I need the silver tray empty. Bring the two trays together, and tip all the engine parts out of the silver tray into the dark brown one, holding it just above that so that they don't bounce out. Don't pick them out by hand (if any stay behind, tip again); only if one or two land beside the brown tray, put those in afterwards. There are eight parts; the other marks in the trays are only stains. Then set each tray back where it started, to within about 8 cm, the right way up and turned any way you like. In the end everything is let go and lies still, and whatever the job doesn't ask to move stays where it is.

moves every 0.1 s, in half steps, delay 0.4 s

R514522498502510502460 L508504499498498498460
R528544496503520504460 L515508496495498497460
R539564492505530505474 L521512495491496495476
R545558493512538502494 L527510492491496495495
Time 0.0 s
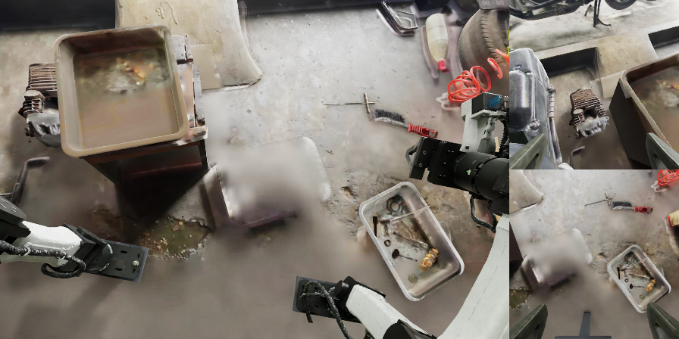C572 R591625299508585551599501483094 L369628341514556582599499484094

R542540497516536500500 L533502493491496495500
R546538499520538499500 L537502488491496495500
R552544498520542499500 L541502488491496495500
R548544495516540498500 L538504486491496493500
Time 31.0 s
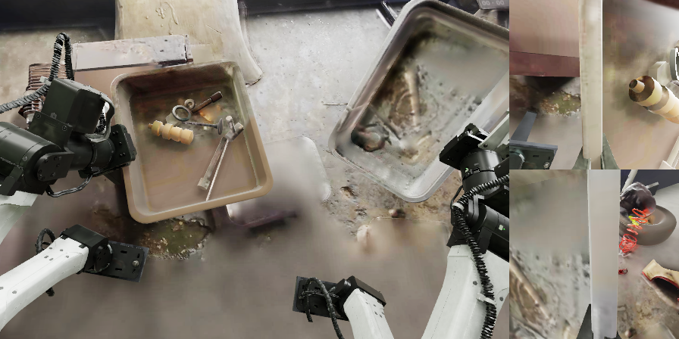C572 R611623313537540584591503458006 L450651307527590535590464524006

R513600480481504535494 L525468506502520473495
R507598479483504535494 L525466506502520473495
R508596474485506537494 L526466508502520471495
R517606465484510539494 L521464515502518471495
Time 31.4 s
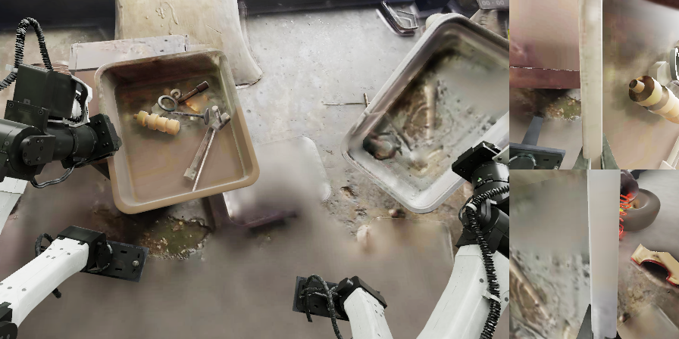C572 R621629307545547576584508446006 L443649311525589537590464524006

R510594472485506537494 L528466510504518471495
R502600473488506538494 L528468510503518469495
R499602470488508540494 L528468510503518469495
R504614461488512542494 L525466516503518467495
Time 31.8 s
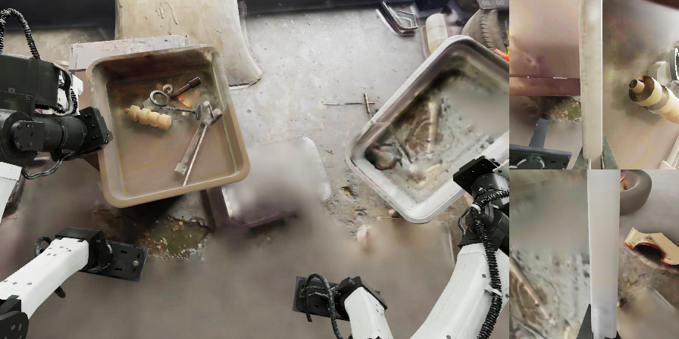C572 R626637301547555569577511438006 L439649313525590537591465524006

R498594474492506538494 L532468511503516467495
R494596473492506538494 L534470509503518467495
R494596473494508537494 L534470511503518467495
R498610464494514541494 L529468518505518465495
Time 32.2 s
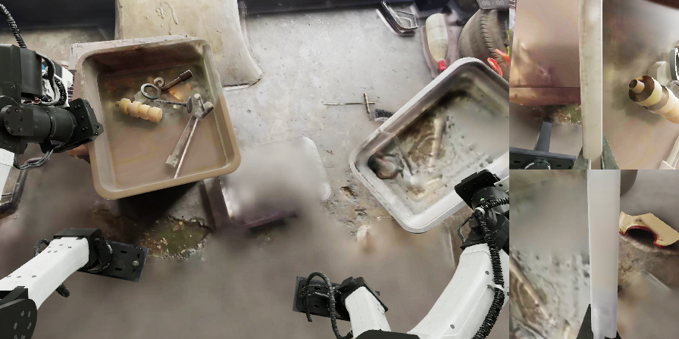C572 R631647295549562561569515429006 L434648317524590537591466525006

R494594475496508537494 L534468513505516465495
R492592477498508537494 L536470513505516465495
R492590475499510535494 L537470515505516465495
R493604467500516538494 L532470521504516463495
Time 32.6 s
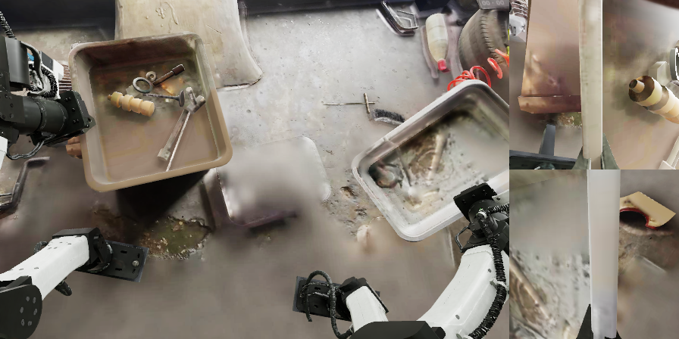C572 R634656289549569553560518422006 L430648320523590537591466525006

R486590476502510536494 L537470515504516463495
R484590476502510536494 L539472514506516463495
R484592476504512536494 L541472516506516463495
R485606468504516538494 L538472522508516462495
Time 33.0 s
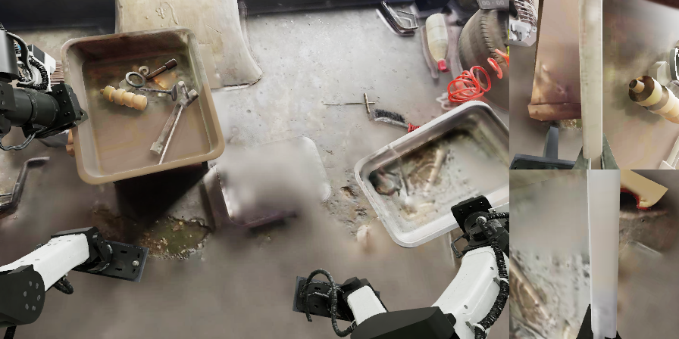C572 R637666283548575546550521416006 L426648323523590537591467525006

R479590479504510536494 L542472520508514462495
R475590480506510536494 L540474520508514462495
R475592480508512535494 L540472522508516462495
R475608470506518540494 L537474527508516462495
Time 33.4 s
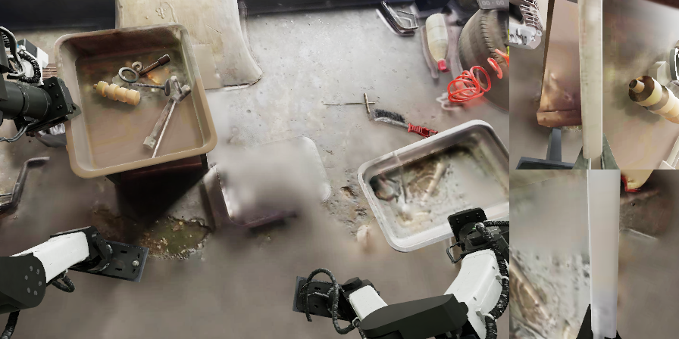C572 R640676277546579540538523410006 L422649326522590537591467526006

R468620466507520543494 L535476529508514462495
R465618471509520543494 L535478527510514462495
R465612473510520541494 L537480527510514460495
R464612475512520539494 L539482526510516460495
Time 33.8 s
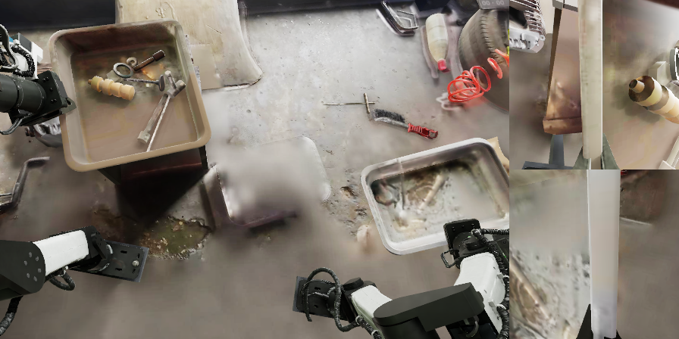C572 R641686271544583535526525407006 L419649329522590537591467526006

R460612478514518538494 L541482528510516460495
R454614479514518540494 L543482528510516460495
R452588491516510536494 L550478521510514460495
R451588496517508534494 L549480519510514460495
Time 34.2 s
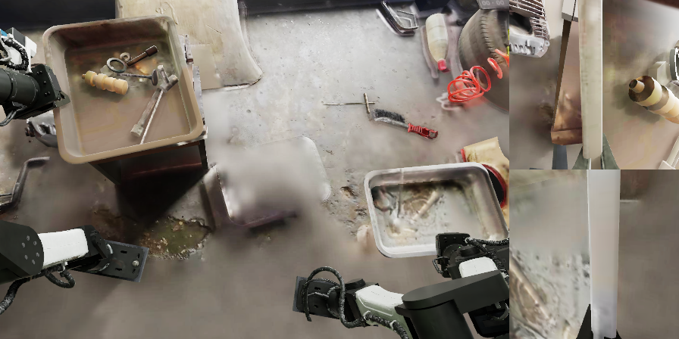C572 R642700265539588528509527404006 L415651333522591537591468527006

R449592498519508533494 L549484519510514460495
R444610493518510538494 L546490521510514458495
R436594494516506538494 L547488519508514458495
R435592498515506534494 L549492517508514458495
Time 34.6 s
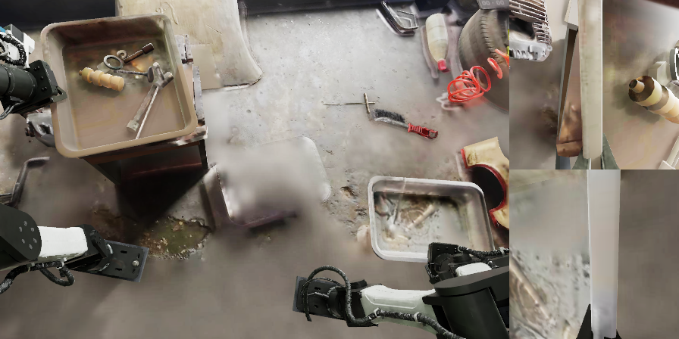C572 R643712259535590524494528404006 L412654337522591536591468527006

R437594500516508528494 L551496516508514458495
R437606498516510528494 L553498514508514458495
R430614495515512528494 L553506514508512458495
R435612496514512524494 L554516510505512457495
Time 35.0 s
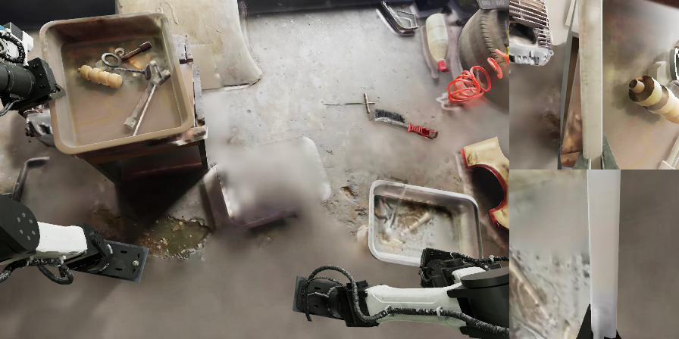C572 R643724256532592523485529406006 L410656340522590537591468526006

R440584503514508522494 L559514503503512457495
R442578503513502520494 L561522499501512455495
R444576503511498520494 L562524496501514455495
R442586503511496520494 L562528496501514455495
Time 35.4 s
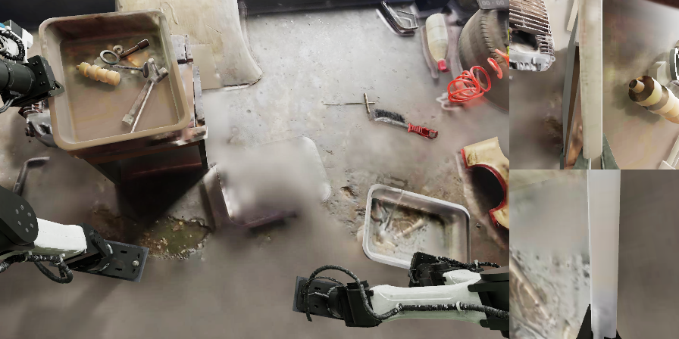C572 R642737254531592522476530408006 L408658343521590539591468525006

R438590504510494523494 L562530494501512457495
R442582507512494522494 L562534492499512458495
R444576507511494520494 L561536488500512460495
R442560507509494521494 L556534481494510462495
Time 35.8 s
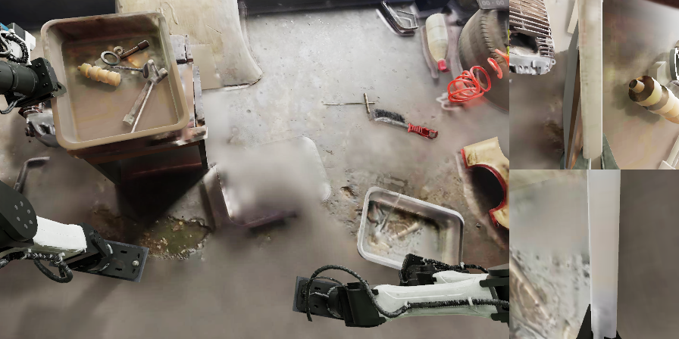C572 R642746253533592522472532409006 L407662345521590539591468525006

R428552503508494527494 L551536476490510465495
R413548501505494534494 L544538469485508472495
R409550500506494536494 L539544464482508475495
R407554498504494536494 L536548458479508479495
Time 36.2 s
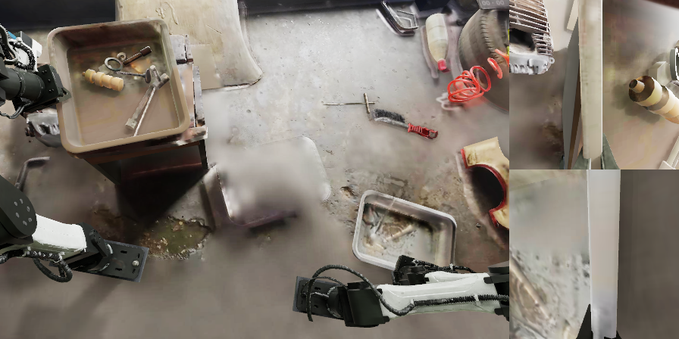C572 R643755252534591522472533410006 L407668345523589538591466525006

R404556497504494536494 L533554452475508482495
R404556497504494536494 L533552450475508482495
R404554497504494538494 L533548450475508482495
R400552495502494538518 L532540448475508480520
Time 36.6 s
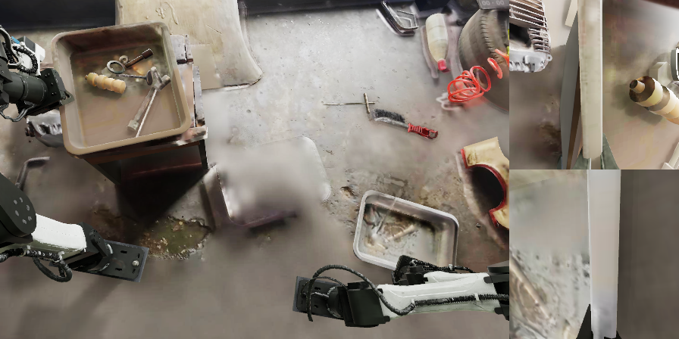C572 R644755252536591523473533410006 L407671345524590538590465526006

R398550494502494538518 L530536449475508480520
R393538486502494538528 L525526441473508480528
R386526481502494540515 L521518430470508478515
R375502477502492540515 L518494420470508478515
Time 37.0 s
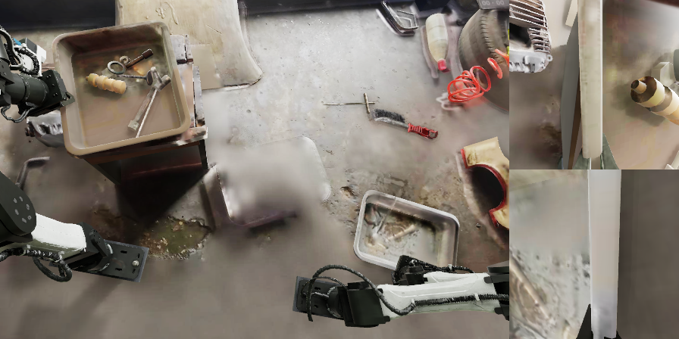C572 R644755252537590523473534410007 L407672345523590538590466525008

R371478478502490538508 L522478406468508477508
R384448482503490532500 L523458401468508477500
R396434482502490528500 L523442399470510478500
R404438483502492526500 L526438405474510478500
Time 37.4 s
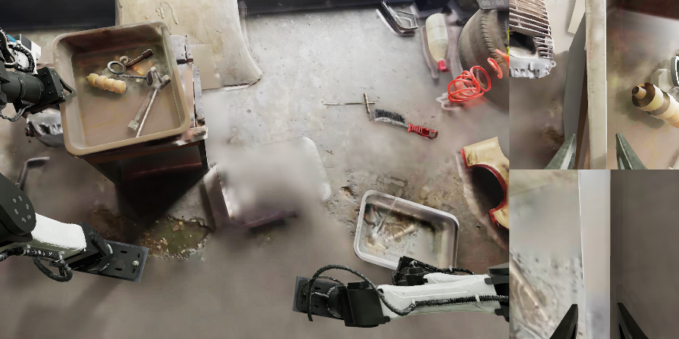C572 R644755251537590523472534410038 L404670346522589541591466524040

R404448485500492528500 L528444407474510478500
R403478489501492532500 L539470411472512476500
R399500491500490536500 L544490418470512474500
R392530495501490542500 L553514423469512470500
